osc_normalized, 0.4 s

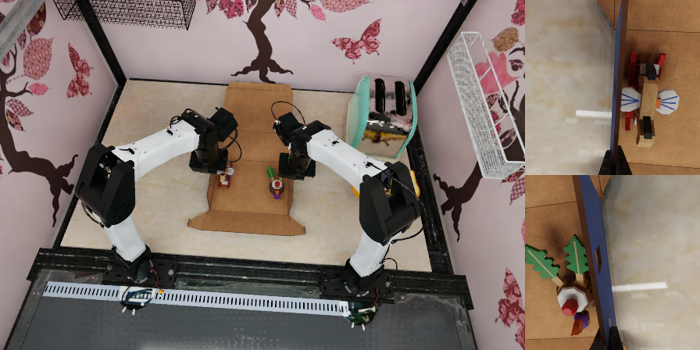R 288 -116 98, 14 4 -99, -1 -100 -4, 2. L 292 133 99, 14 4 -99, -1 -100 -4, 2. Camera -184 -35 915, 50 1 -87, 6 -100 2

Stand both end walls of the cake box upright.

[-0.001, 0.040, -0.004, -0.099, -0.003, -0.005, 1.00, -0.001, 0.005, -0.004, -0.001, 0.003, 0.001, 1.00]
